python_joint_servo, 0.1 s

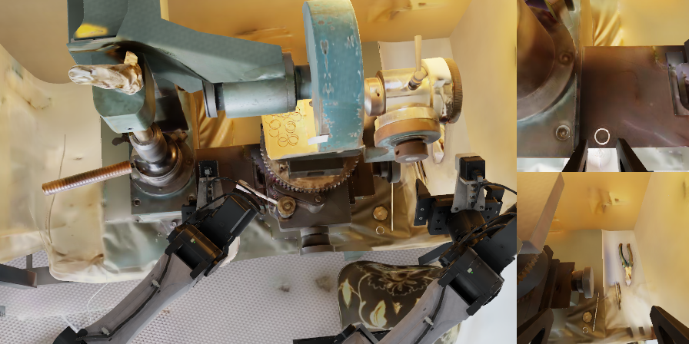R joints -53 68 75 -54 -40 -35, 269 -402 306, 83 -1 -56, -2 -100 -1, 92. L joints -47 90 72 -46 -26 -39, 309 9 163, 59 2 -81, -3 -100 -4, 28. Camera 35 -55 1367, 26 -3 -97, -10 -99 0
right.servo_j([-0.925, 1.195, 1.313, -0.948, -0.704, -0.620])
right.gripper.move(0.092)
left.servo_j([-0.826, 1.575, 1.258, -0.797, -0.450, -0.685])
left.gripper.move(0.028)

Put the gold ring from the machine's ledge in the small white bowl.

left.servo_j([-0.839, 1.619, 1.312, -0.859, -0.492, -0.781])
